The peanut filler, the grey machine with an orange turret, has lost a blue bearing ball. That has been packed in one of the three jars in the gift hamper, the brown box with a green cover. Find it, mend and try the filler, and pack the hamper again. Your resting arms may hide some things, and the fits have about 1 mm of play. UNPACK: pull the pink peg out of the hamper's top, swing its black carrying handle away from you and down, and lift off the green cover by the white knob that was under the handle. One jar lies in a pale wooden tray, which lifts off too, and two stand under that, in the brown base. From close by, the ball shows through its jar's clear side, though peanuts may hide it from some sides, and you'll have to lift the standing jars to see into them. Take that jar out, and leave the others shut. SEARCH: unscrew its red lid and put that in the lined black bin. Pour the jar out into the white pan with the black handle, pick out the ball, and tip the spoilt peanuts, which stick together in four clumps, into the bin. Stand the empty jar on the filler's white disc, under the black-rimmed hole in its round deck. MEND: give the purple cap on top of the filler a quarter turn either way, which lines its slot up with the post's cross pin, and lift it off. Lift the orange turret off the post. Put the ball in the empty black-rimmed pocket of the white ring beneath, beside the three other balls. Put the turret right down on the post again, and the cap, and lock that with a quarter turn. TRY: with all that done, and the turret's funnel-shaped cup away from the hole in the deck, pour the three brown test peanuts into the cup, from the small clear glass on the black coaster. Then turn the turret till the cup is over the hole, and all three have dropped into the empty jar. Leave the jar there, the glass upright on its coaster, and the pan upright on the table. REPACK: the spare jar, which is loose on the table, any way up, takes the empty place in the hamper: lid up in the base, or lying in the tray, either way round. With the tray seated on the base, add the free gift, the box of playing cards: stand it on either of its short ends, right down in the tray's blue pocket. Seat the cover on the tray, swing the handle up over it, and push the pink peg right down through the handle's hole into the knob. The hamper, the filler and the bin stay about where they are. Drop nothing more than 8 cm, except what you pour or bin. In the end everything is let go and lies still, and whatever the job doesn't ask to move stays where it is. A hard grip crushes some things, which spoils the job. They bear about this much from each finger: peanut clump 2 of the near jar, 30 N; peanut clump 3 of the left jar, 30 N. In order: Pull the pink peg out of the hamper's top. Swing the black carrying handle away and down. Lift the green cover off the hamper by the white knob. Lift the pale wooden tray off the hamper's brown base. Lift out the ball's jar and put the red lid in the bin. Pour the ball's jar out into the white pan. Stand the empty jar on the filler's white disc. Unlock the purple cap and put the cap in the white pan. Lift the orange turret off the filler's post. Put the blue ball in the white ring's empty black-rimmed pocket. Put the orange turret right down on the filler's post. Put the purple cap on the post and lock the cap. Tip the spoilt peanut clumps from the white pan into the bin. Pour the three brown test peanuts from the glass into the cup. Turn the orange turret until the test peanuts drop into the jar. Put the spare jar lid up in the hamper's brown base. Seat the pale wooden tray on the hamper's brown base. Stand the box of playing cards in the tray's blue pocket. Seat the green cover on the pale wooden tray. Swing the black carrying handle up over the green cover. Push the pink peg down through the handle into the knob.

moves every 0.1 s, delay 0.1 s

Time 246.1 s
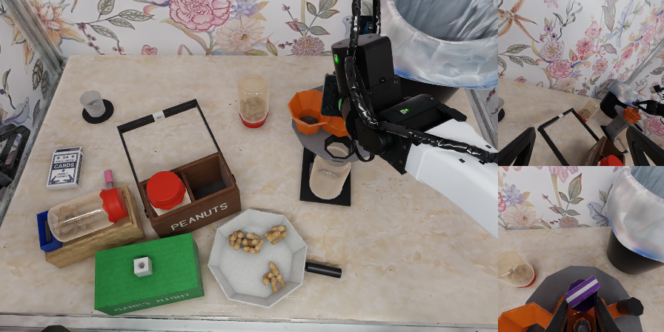C560 R540615364506555583600497494026 L403612336554492584568445452092

R497479491503473502500
R494482490504470502500
R490485490504468502500
R487487490504467502500
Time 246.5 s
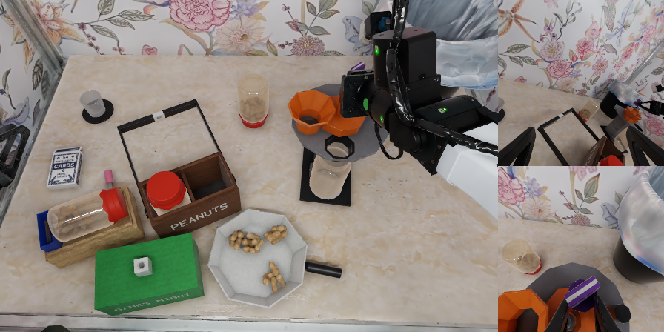C560 R543613363490556582599498513026 L403612336554492584568445452092

R487485489504466502500
R487483488504466502500
R487483486504466502500
R486484485504466502500
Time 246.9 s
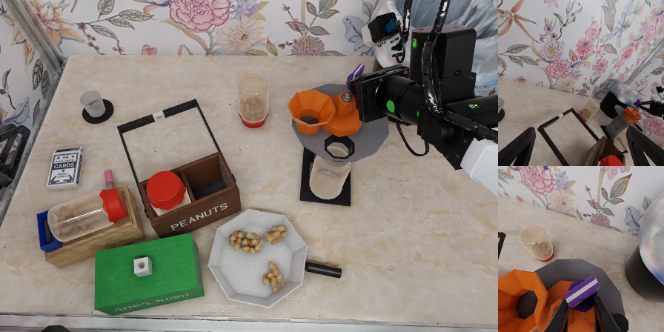C560 R543614362468557576592499539026 L403612336554492584568445452092

R486483485504465503500
R486483487504465503500
R486487487502470502500
R486490486502474502500
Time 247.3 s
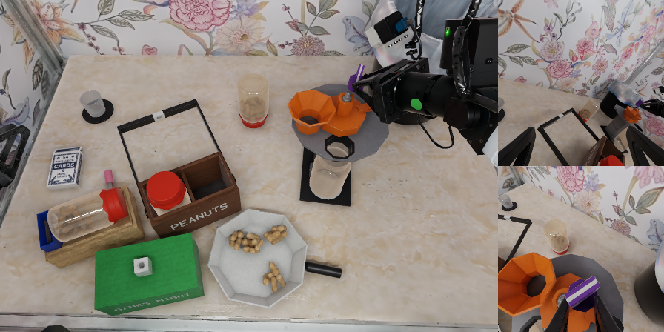C560 R544613361448556565578498563026 L403612336554492584568445452092

R486490486501481502500
R487489488501487503500
R488490489500491503500
R489491490500493504500
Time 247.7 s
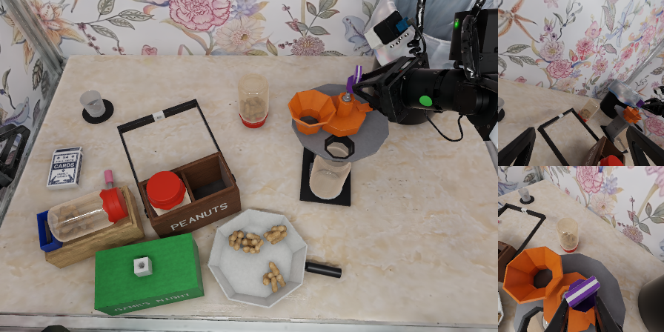C560 R543613359440556558568497573026 L403612336554492584568445452092

R490491492500495503500
R491491493500495503500
R493491495501497502500
R496492497501498502500
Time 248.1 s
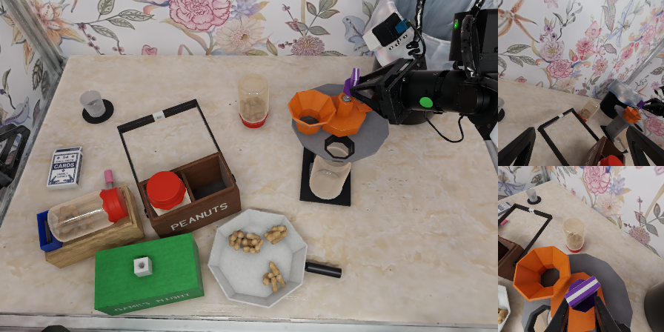C560 R542612358437555555566499575026 L403612336554492584568445452092

R498494499
R499495499
R499496500
R500498500
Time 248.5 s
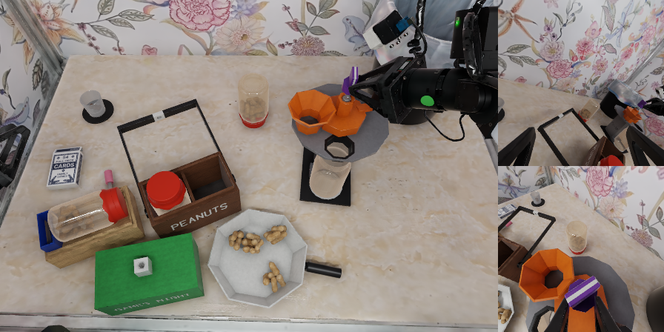C560 R541611358436554554565500576026 L403612336554492584568445452092

R500498500
R500498500
R500498500
R500498500
R500498500
R500498500
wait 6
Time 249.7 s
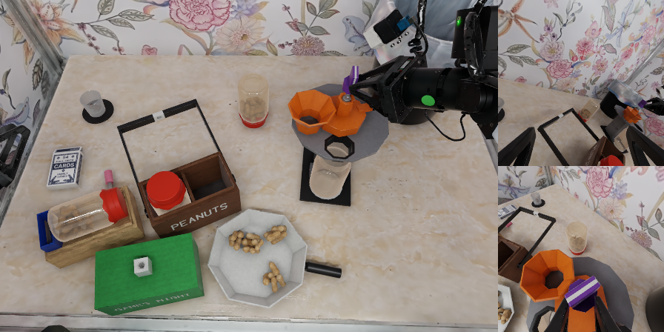C560 R541610357436554555564499576026 L403612336554492584568445452092

hold
R500501500
R500502500
R499504499500500499500
R499506498
R499507498500499499500
R499509498
R500511498
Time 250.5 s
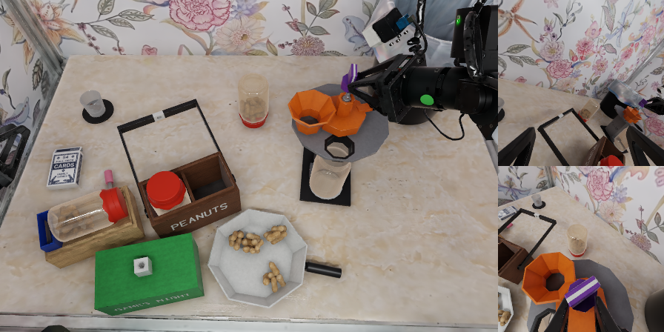C560 R540609357435553555564498577026 L403612336554492584568445452092

R500511498
R501510498
R501509498
R501509498
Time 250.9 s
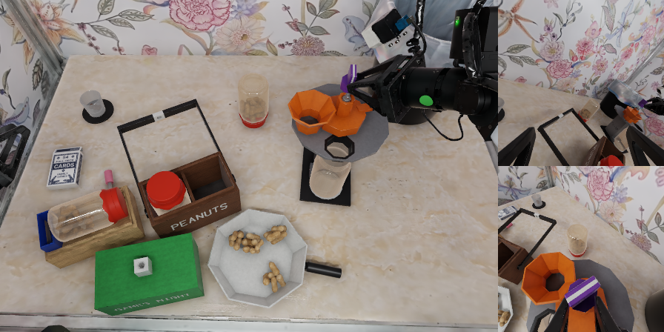C560 R540610357435553555564498577026 L403612336554492584568445452092

R501508498
R501505499
R501503499
hold
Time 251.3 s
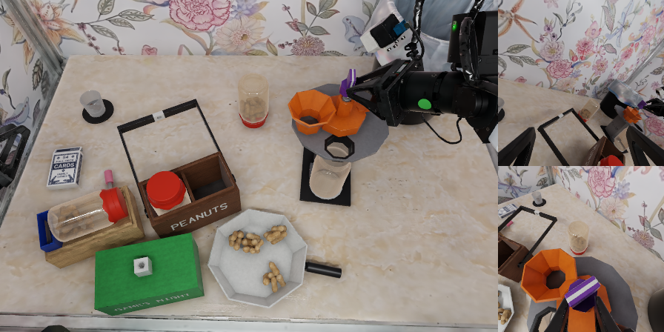C560 R540612357435554554564499577026 L403612336554492584568445452092

hold
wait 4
R500501500
R501504500
R501506500
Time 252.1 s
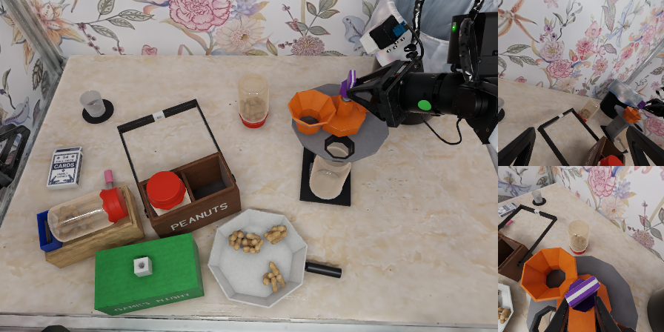C560 R540612357436554554564499577026 L403612336554492584568445452092

R501506501
R500507501
R500509501
R500512501
